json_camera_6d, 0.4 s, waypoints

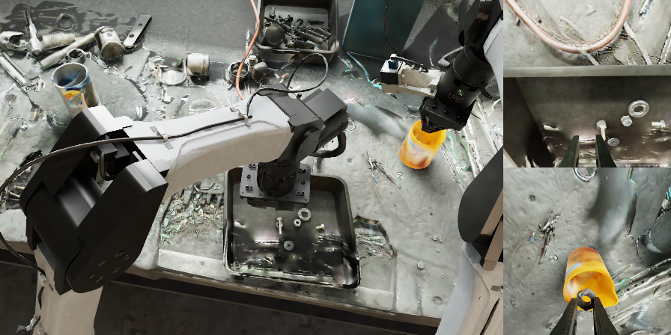R 305 -75 729, -3 42 91, 49 -78 39, 17. L 34 60 712, -3 48 88, 99 11 -3, 17. Camera 707, 3 -47 -88
{"right": {"position": [0.305, -0.075, 0.729], "rotation": [-0.873, -0.453, 0.179, 0.486, -0.785, 0.385], "gripper": 0.017}, "left": {"position": [0.034, 0.060, 0.712], "rotation": [0.109, -0.871, 0.479, 0.994, 0.109, -0.029], "gripper": 0.017}}

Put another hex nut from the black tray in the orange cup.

{"right": {"position": [0.313, -0.074, 0.727], "rotation": [-0.870, -0.452, 0.198, 0.493, -0.786, 0.372], "gripper": 0.000}, "left": {"position": [0.052, 0.098, 0.699], "rotation": [-0.022, -0.878, 0.479, 1.000, -0.022, 0.006], "gripper": 0.018}}
